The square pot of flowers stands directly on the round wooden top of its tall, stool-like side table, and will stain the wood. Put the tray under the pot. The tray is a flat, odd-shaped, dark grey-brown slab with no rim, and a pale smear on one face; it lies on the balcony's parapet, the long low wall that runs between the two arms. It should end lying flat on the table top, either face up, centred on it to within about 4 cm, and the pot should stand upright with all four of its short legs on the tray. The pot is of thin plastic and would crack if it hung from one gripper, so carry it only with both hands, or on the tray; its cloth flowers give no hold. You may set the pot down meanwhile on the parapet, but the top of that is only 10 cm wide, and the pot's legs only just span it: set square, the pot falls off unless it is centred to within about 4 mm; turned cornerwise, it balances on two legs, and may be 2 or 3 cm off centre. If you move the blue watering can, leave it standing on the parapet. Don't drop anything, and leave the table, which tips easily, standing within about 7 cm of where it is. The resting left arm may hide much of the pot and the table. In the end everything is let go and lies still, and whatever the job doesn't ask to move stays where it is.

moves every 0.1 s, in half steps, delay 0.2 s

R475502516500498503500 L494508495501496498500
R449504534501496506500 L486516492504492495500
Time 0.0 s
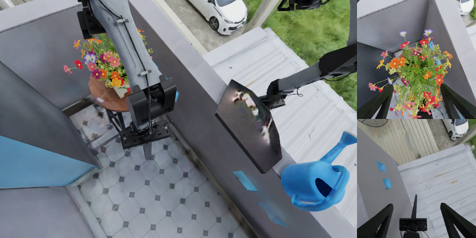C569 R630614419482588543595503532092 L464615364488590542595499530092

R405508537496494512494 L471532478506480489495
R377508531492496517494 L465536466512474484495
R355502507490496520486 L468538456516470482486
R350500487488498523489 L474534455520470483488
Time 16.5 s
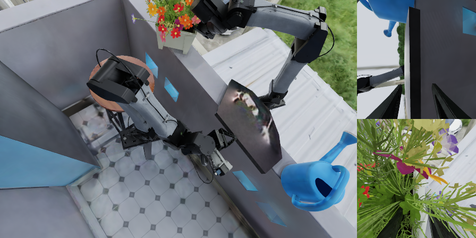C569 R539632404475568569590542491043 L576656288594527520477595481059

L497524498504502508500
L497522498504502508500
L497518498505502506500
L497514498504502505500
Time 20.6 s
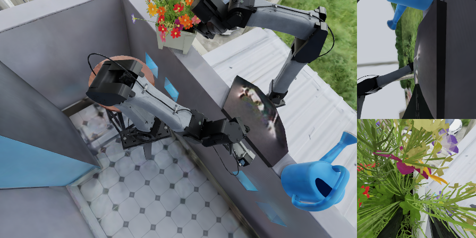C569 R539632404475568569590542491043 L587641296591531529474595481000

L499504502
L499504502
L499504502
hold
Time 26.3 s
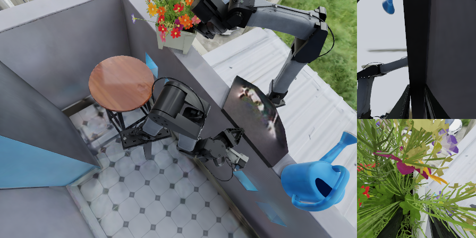C569 R539632404475568569590542491043 L588657299585506552496600496026

L478498483
L468498479
L460498473
L458498479
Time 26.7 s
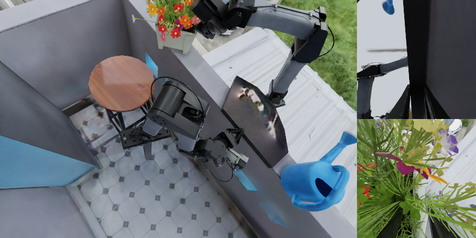C569 R539632404475568569590542491043 L588657298585506552495600496026

L458500489
L464500498498494499500
L469500502498494499500
L472500504498494499528
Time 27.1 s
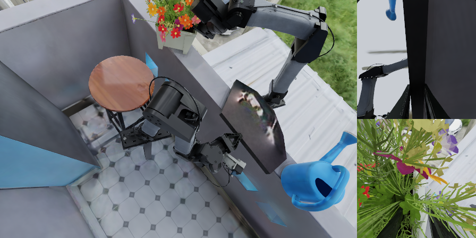C569 R539632404475568569590542491043 L585657293586506550495600496026

L474500505498496499528
L476502505498496499514
L476506505
L478510503
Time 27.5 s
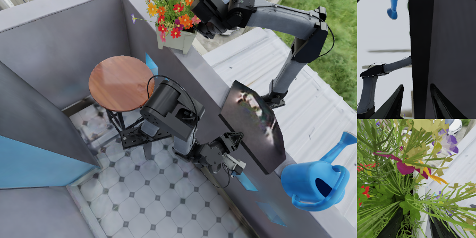C569 R539632404475568569590542491043 L584656293586506551496600496053

L482506504
L489502504
L493498502
hold
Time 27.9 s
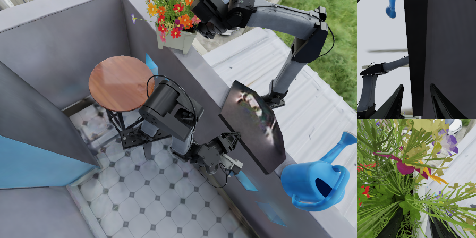C569 R539632404475568569590542491043 L582657293585507552495600496053

hold
hold
hold
L506500499500506500508
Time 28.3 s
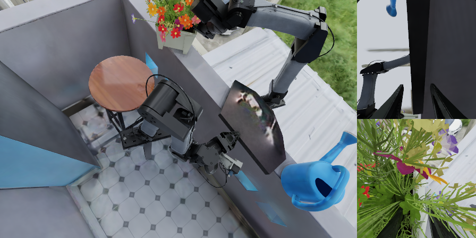C569 R539632404475568569590542491043 L581657293585506553496600495053

L513500500500512500508
L523502500502522501500
L532502501502528501500
L536504499505530504500
L539504494505532504500
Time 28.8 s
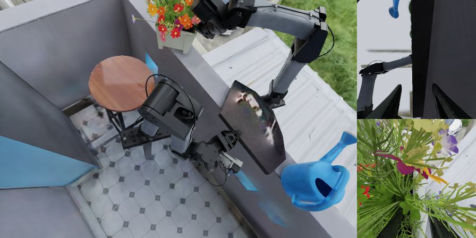C569 R539632404475568569590542491043 L582656294587505549498600493060

L536506492506528505500
L534506491506524505500
L530508490506518505491
L526508492506512502491
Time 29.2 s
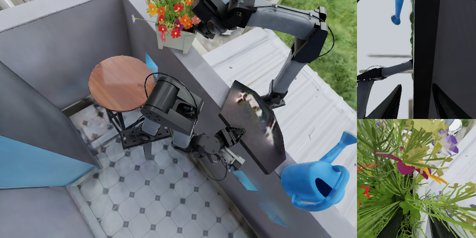C569 R539632404475568569590542491043 L586656296592505539498600493060

L522506491506508502460
L519508494506506505460
L517506498506504505468
L517504498505504504474
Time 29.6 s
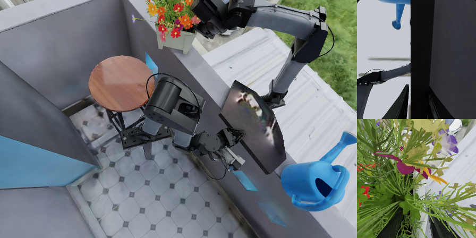C569 R539632404475568569590542491043 L588656295594505535497600493029

L518504496505504504474
L515504496503504502474
L511494496
L505482496
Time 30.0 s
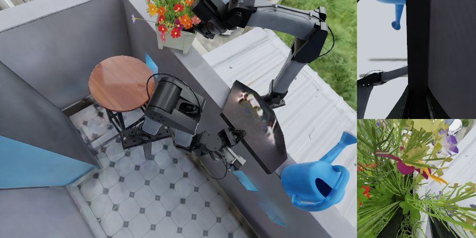C569 R539632404475568569590542491043 L589656295594505535497600494026

L498462499
L493444502
L487426508
L488410513499502492490
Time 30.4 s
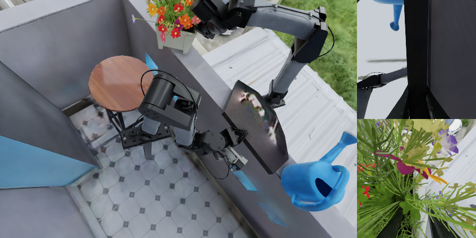C569 R539632404475568569590542491043 L590655295594508534493600495026

L492420511498500486490
L500428507496498482490
L503446502498498483490
L505452504496496485490
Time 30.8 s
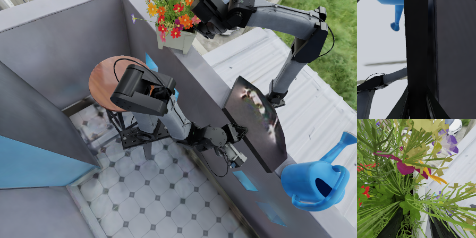C569 R539632404475568569590542491043 L587650297594512532488599497026

L504450505498496483490
L504450505498496483490
L502456504498496486490
L501468506497496490490
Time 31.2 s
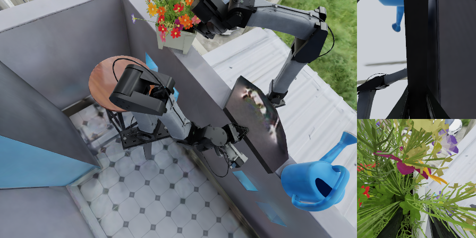C569 R539632404475568569590542491043 L588648296594511531490599497026

L499486504
L499496504
L499502504
hold
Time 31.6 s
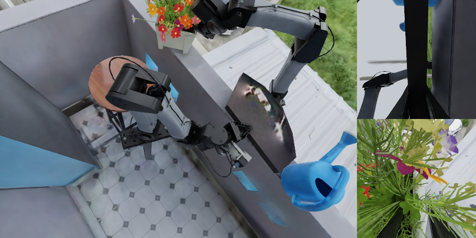C569 R539632404475568569590542491043 L588643296595506532495600495026

hold
hold
hold
hold
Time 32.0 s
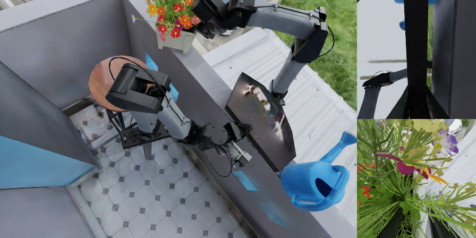C569 R539632404475568569590542491043 L588643297594506533495600495026

L493486502
L486472505
L487452510494500501490
L492436514487500500490
L497432518480498500490
L500432517474498501490
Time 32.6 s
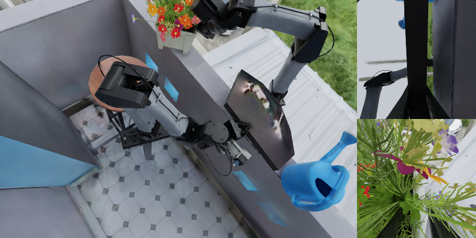C569 R539632404475568569590542491043 L586640299593510534491599496026

L500434517470498503490
L496436519466496505490
L485436524463494502490
L480436527462492501490
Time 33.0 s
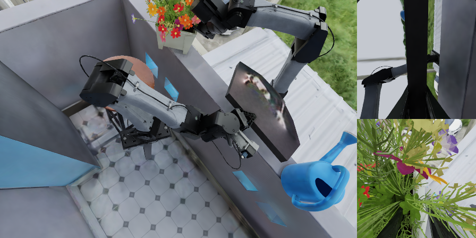C569 R539632404475568569590542491043 L585631304591520538484598487026

L469438532460488503490
L460442533462484504490
L448446536462480504490
L440448540462476504490
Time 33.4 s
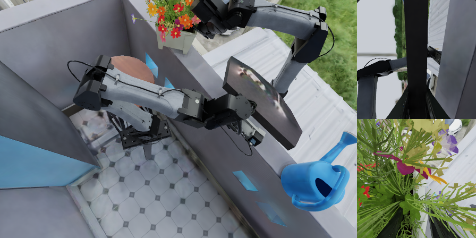C569 R539632404475568569590542491043 L581623309586531540478594474026

L426454545464472505490
L417460548465468506490
L402468551468462509490
L394474555472456511490
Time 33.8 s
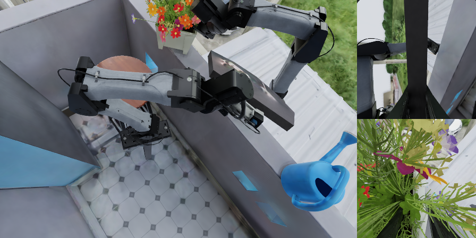C569 R539632404475568569590542491043 L568614319575548546474585454026

L383482560476450515490
L379490562481446518490
L380500560487444520490
L381508559492444524490
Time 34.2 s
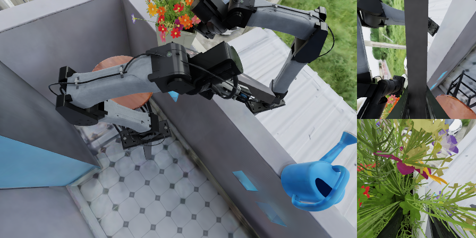C569 R539632404475568569590542491043 L548610329555562556479575438026

L384516555496444529490
L382520554498444533490
L381524549498444536490
L379526542498444539490
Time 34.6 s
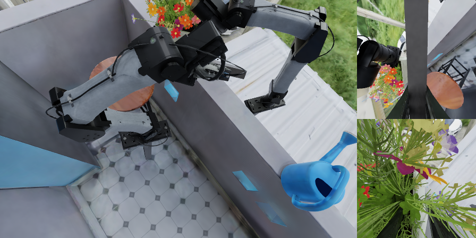C569 R539632404475568569590542491043 L527610338527570566491570429026

L378532529496446539490
L377538521493446540490
L378548506487444540490
L378558493483442540490
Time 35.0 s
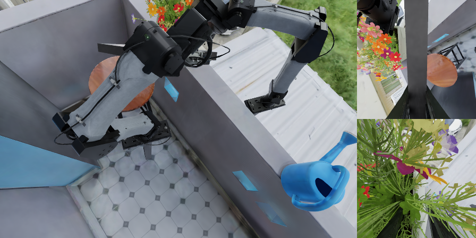C569 R539632404475568569590542491043 L508612345495572569507569428026

L383560483484440535490
L386560475484438531490
L396562469488436526490
L401562469492434524490
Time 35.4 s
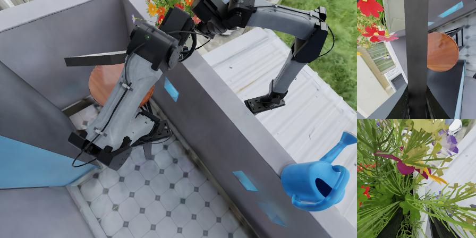C569 R539632404475568569590542491043 L492617346467573560520567429026

L414568478499432522490
L420570483503432522490
L440578507515436524490
L454584531524440525490
